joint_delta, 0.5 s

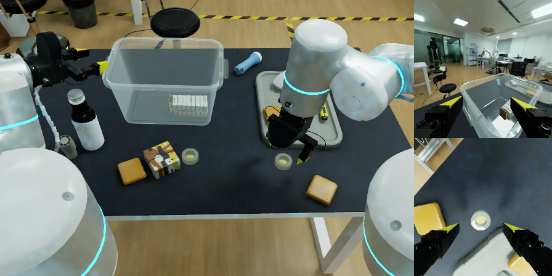R joints -108 66 -23 115 -87 33 0, 631 -195 51, 0 0 -100, 71 70 0, 81. L joints 90 89 28 121 -8 79 24, 808 312 235, 69 -68 -26, -69 -72 5, 82. Camera 53 44 795, 65 -2 -76, -2 -100 1

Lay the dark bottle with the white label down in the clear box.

R500500500500500500500501 L510623520577450454607500
